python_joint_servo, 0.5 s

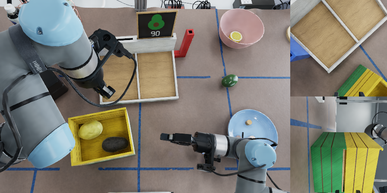R joints 17 -78 97 -155 267 99, 312 -94 89, 15 99 0, 0 0 100, 29. L joints -39 -135 -112 -65 -116 -24, 432 113 254, 2 -4 -100, -62 -79 2, 36. Camera 229 -12 786, 33 -2 -95, -1 -100 2
right.servo_j([0.296, -1.358, 1.700, -2.710, 4.667, 1.729])
right.gripper.move(0.029)
left.servo_j([-0.675, -2.362, -1.953, -1.134, -2.020, -0.427])
left.gripper.move(0.036)

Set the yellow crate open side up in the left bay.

right.gripper.move(0.030)
left.servo_j([-0.564, -2.198, -2.160, -1.083, -1.946, 0.219])
left.gripper.move(0.035)
